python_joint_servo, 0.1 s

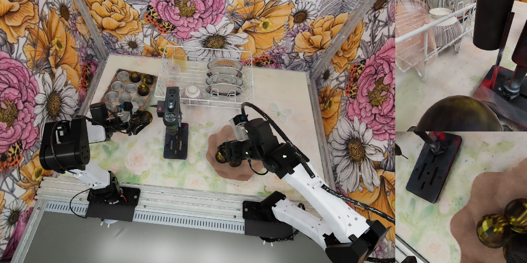R joints 40 53 50 -47 -10 20, 182 -116 191, 37 54 -76, 47 -81 -34, 69. L joints 16 92 26 24 65 36, 322 239 93, 55 -79 -28, -81 -58 5, 57. Camera -133 -23 895, 46 3 -89, 10 -99 2
right.servo_j([0.692, 0.926, 0.865, -0.821, -0.181, 0.348])
right.gripper.move(0.069)
left.servo_j([0.275, 1.599, 0.457, 0.415, 1.143, 0.628])
left.gripper.move(0.057)

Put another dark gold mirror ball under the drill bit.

right.servo_j([0.645, 0.920, 0.836, -0.927, -0.108, 0.189])
right.gripper.move(0.070)
left.servo_j([0.321, 1.615, 0.571, 0.292, 1.108, 0.696])
left.gripper.move(0.055)
